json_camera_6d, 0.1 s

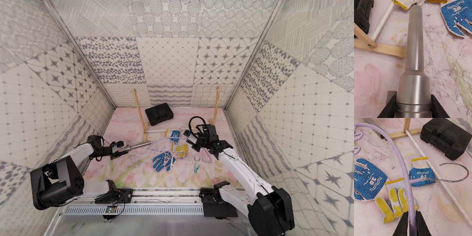R 76 148 693, -62 8 78, 43 -80 42, 9. L -360 221 741, 65 12 75, 34 83 -44, 40. Camera 800, 0 -63 -77
{"right": {"position": [0.076, 0.148, 0.693], "rotation": [-0.655, -0.595, -0.465, 0.429, -0.800, 0.420], "gripper": 0.009}, "left": {"position": [-0.360, 0.221, 0.741], "rotation": [0.675, -0.542, -0.500, 0.343, 0.831, -0.438], "gripper": 0.040}}

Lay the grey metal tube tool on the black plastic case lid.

{"right": {"position": [0.076, 0.148, 0.692], "rotation": [-0.655, -0.596, -0.465, 0.429, -0.800, 0.421], "gripper": 0.000}, "left": {"position": [-0.392, 0.209, 0.744], "rotation": [0.652, -0.597, -0.466, 0.418, 0.797, -0.436], "gripper": 0.000}}
